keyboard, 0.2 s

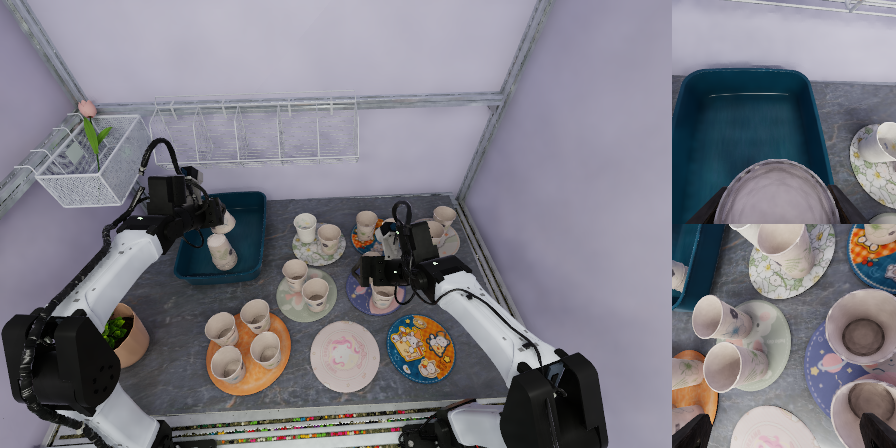R 87 653 409, -51 73 45, 86 43 27, 92. L -325 583 556, 9 60 80, 99 -16 1, 57. Camera 818, 0 76 66, 100 0 0

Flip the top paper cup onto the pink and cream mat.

R> a18 r17 w1 k2 j10 L> d31 r11 s13 i1 l13 x7
